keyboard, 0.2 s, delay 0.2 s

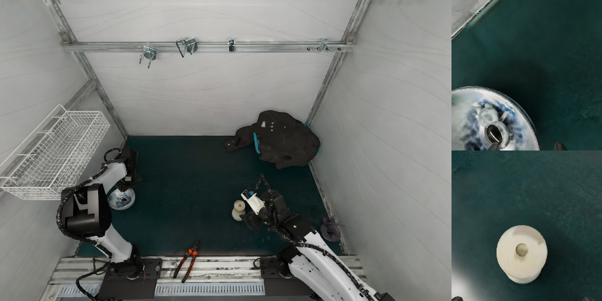R 99 741 316, -49 71 51, 71 -1 70, 79. L -477 798 461, -45 88 16, 60 16 78, 39. Camera 883, 0 76 65, 100 0 0

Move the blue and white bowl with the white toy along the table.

L> d1 f7 s2
